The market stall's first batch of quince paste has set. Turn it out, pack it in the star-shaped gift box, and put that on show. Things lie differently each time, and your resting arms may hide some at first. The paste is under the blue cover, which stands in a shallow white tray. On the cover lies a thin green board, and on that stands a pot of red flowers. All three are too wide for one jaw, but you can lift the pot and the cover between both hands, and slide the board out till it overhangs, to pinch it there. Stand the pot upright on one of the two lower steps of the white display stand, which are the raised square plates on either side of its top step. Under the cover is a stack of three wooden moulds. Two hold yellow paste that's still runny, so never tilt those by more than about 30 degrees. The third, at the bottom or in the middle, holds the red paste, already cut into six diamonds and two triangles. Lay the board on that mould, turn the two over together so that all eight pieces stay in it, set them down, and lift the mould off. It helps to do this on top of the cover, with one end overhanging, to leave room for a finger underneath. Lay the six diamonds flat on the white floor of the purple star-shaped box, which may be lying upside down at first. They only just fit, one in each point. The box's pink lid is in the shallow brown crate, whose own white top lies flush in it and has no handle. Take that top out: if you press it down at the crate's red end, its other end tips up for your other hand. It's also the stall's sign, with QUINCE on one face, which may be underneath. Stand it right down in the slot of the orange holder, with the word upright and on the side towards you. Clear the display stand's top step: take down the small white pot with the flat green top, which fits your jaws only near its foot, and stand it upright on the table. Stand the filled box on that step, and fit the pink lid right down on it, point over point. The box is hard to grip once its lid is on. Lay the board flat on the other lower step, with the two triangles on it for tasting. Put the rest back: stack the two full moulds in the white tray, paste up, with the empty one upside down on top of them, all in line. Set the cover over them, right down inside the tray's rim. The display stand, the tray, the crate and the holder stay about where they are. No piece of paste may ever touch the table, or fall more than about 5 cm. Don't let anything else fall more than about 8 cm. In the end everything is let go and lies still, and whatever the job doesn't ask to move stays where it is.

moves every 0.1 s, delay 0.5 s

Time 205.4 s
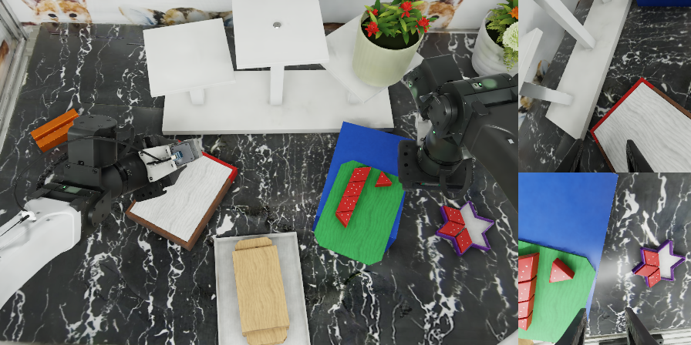C563 R556679330505600503599496486037 L460686348553559561534551421040

R479503512501513503500
R484502509501510502500
R488505507501507502500
R491507508501506501500
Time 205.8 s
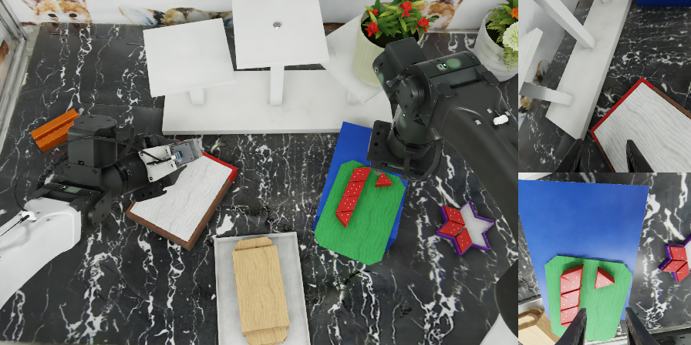C563 R545678335501600504596500471037 L460686348553559561534551421040

R492510508501504501500
R492511508501504501500
R492512507501503501500
R492513506501503501500
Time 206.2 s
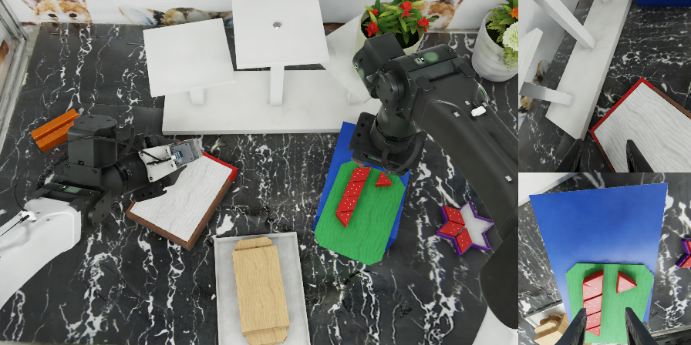C563 R541679337500600504593501463037 L460686348553559561534551421040

R493513505
R495511504
R496509503
R496508502
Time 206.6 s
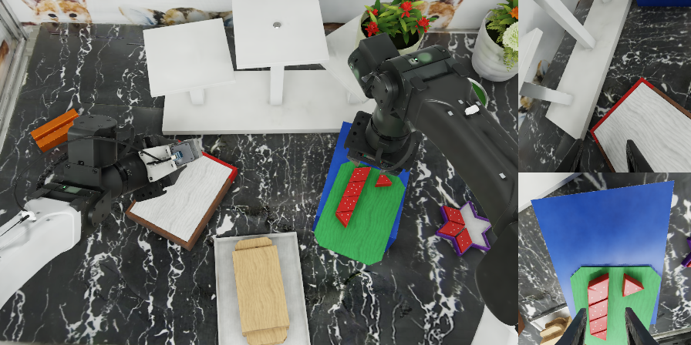C563 R539680338500600504592502460037 L460686348553559561534551421040

R497508502
R497507502
R497507501
R498505501
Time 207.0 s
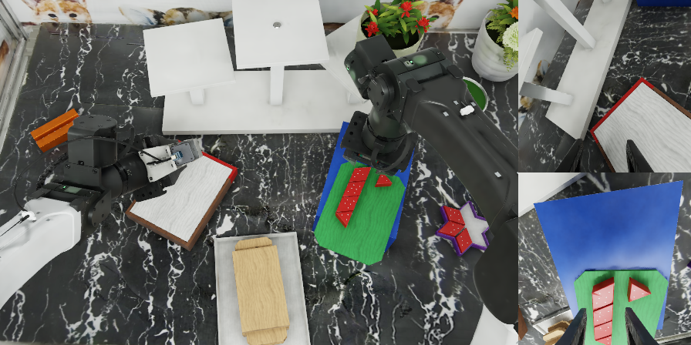C563 R538682339499600505591503459037 L460686348553559561534551421040

R499502500
hold
hold
hold
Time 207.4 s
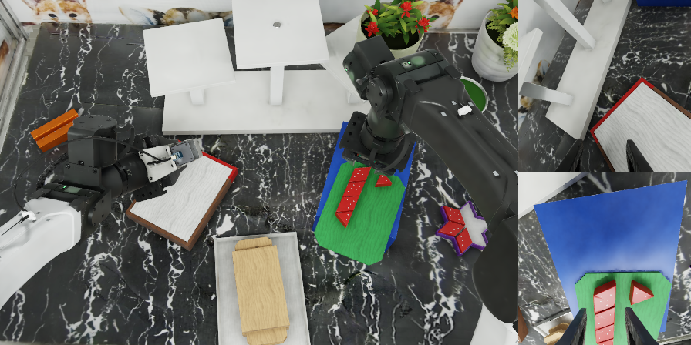C563 R538683340499600505591503458037 L460686348553559561534551421040

R500503500499500500500
R500506500498500499500
R500508500
R500510500497500499500
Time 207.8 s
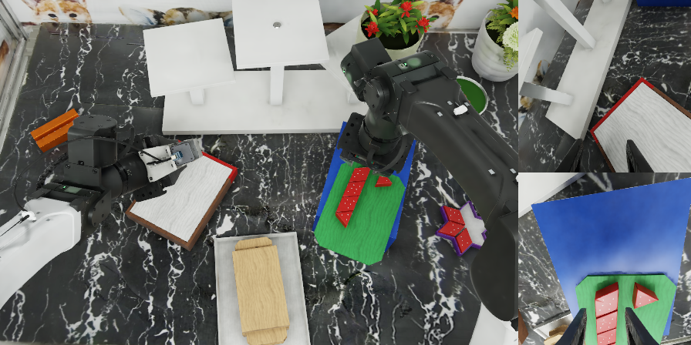C563 R538684340499600505591503458037 L460686348553559561534551421040

R500509500497500499500
R500509500497501499500
R500506500
R500502500
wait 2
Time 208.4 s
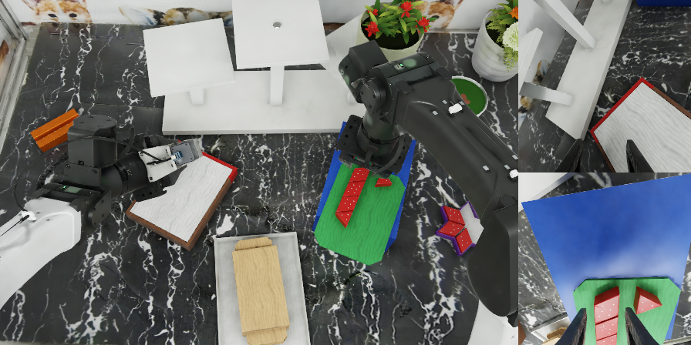C563 R538687340500600502591501458037 L460686348553559561534551421040

hold
R501499501500500500480
R501499501500500500480
R500499501500500500489
